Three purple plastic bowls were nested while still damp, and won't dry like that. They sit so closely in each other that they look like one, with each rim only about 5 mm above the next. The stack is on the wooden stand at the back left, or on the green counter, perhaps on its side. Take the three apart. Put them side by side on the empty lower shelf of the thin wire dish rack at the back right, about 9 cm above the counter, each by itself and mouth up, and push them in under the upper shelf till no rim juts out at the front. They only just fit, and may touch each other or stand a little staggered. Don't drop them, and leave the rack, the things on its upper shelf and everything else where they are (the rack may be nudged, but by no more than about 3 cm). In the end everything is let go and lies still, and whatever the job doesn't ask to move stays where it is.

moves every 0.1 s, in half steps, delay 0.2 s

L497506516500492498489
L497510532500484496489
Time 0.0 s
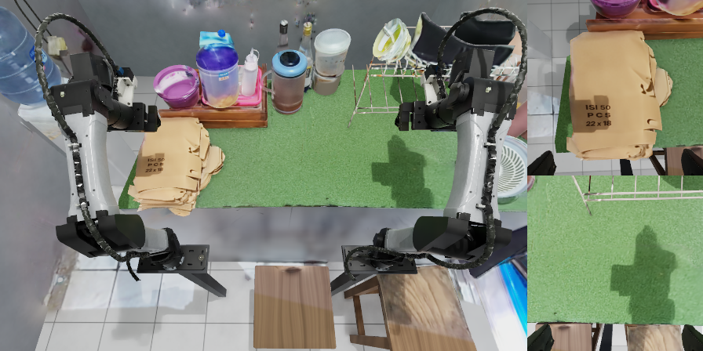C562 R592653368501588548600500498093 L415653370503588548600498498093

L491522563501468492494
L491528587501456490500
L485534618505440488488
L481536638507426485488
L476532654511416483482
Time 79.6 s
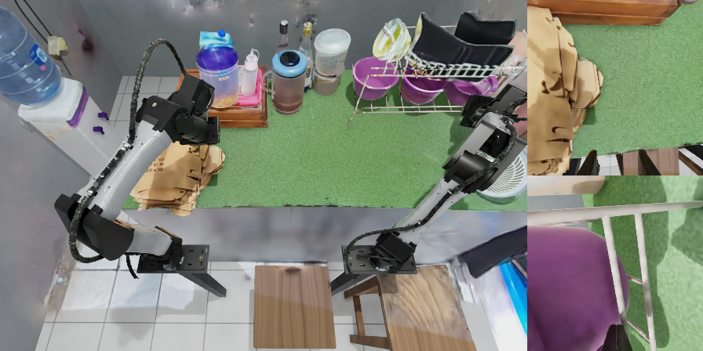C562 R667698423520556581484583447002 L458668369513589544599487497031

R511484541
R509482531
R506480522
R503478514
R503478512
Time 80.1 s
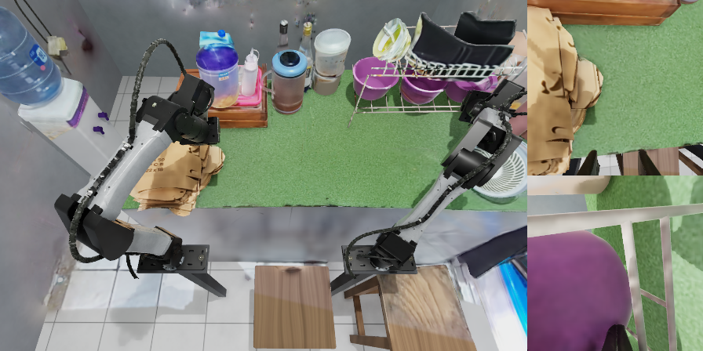C562 R669699427521556580484583447002 L458668369513589544599487497031

R503478512
R503478512
R503480510
R503484508
R500492504
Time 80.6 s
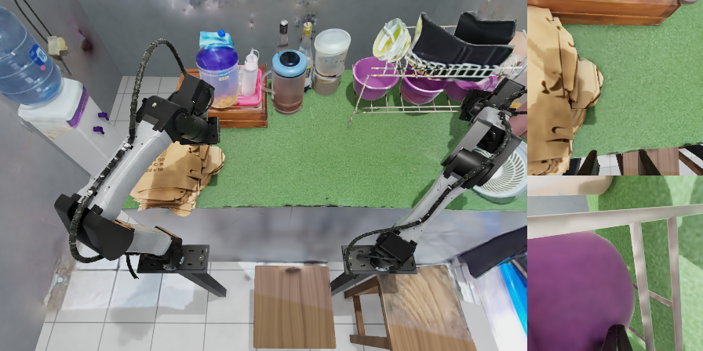C562 R669697428521555581485584447002 L458668369513589544599487497031

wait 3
R497496492
R497490486
R492484471500498500500
R486476455
R473458438502494500500
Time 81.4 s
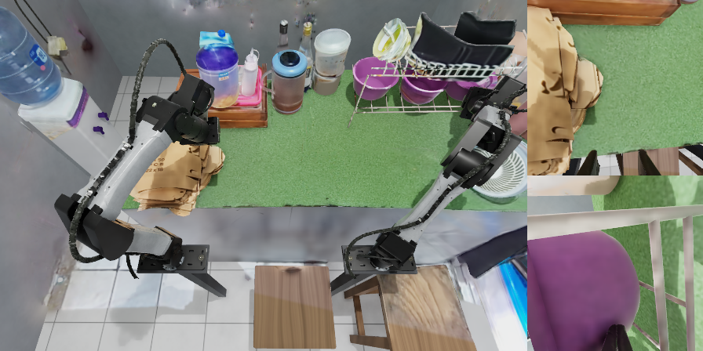C562 R668699427521556580484583447002 L458668369513589544599487497031

R464432433506492496500
R439426437507488493500
R411438445507484493500
R389462465507480493500
R378478484508478495500
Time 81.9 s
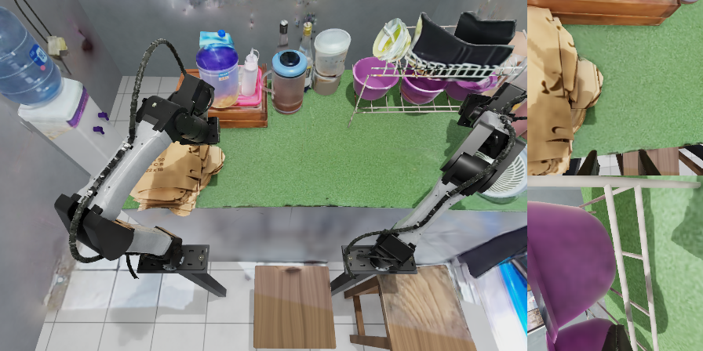C562 R660694416519557580484582445002 L458668369513589544599487497031

R372488506508476495500
R377492514508478495500
R412488523509484493500
R442486531510492495500
R481482536510498495500
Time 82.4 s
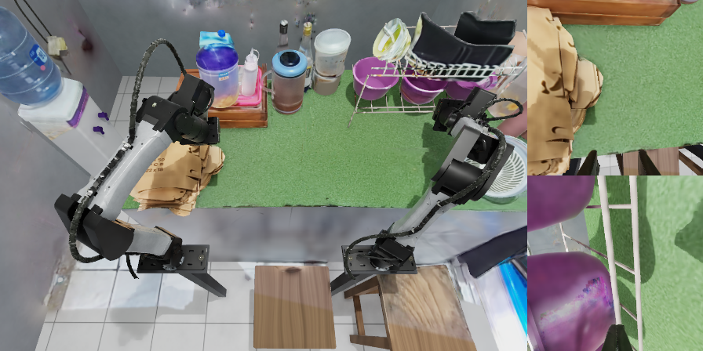C562 R634697417506558581492582443002 L458668369513589544599487497031

R501488538508502495500
R511494537506504496500
R511498533
R506500528
R506496528
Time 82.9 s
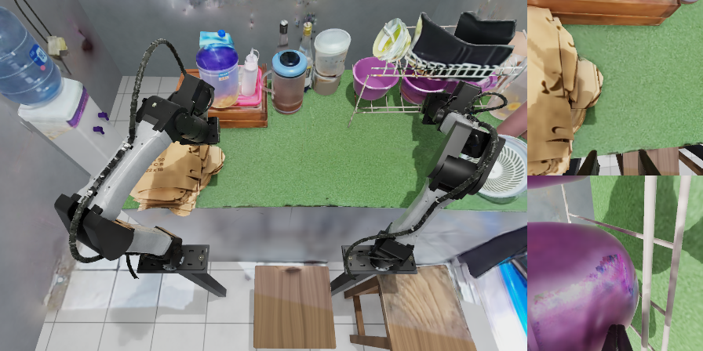C562 R632697425506555583494583445002 L458668369513589544599487497031

R506494520
R505492510
R504492504
R504490504
R504490502
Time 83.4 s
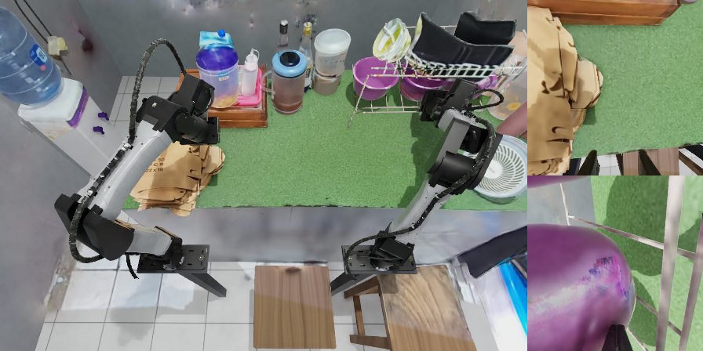C562 R632697428507555583494584445002 L458668369513589544599487497031

R504492502
R504492502
R504492502
R502494502
R502496500
R502496500
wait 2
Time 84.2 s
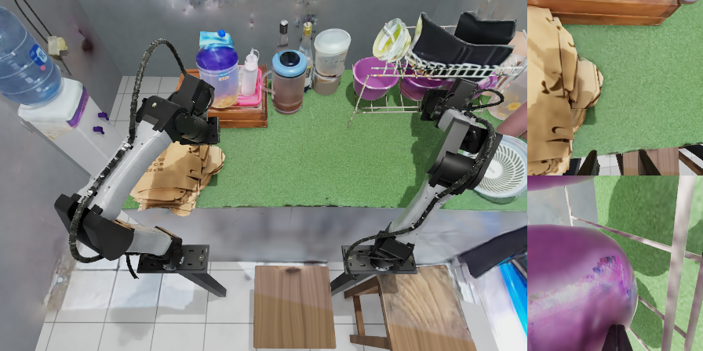C562 R632696428507554584495584446002 L458668369513589544599487497031

R499494492
R499490482
R497480466
R494472452
R488454431498498500505
R489442417496500500505
R480424401490500503514
R467416394482502503513
